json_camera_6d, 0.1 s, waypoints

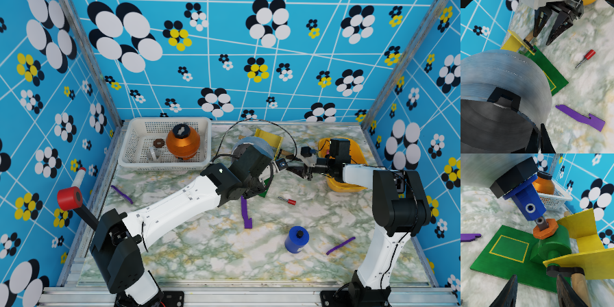R 215 35 955, -91 -8 40, 25 -89 39, 42. L 74 66 786, 31 -4 95, 40 91 -9, 4. Camera 876, 2 -62 -78
{"right": {"position": [0.215, 0.035, 0.955], "rotation": [-0.326, -0.459, -0.827, 0.247, -0.885, 0.394], "gripper": 0.042}, "left": {"position": [0.074, 0.066, 0.786], "rotation": [0.860, -0.412, -0.303, 0.403, 0.910, -0.094], "gripper": 0.004}}

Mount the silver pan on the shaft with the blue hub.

{"right": {"position": [0.215, 0.035, 0.955], "rotation": [-0.324, -0.462, -0.826, 0.250, -0.884, 0.396], "gripper": 0.042}, "left": {"position": [0.076, 0.067, 0.795], "rotation": [0.865, -0.402, -0.300, 0.393, 0.915, -0.093], "gripper": 0.000}}
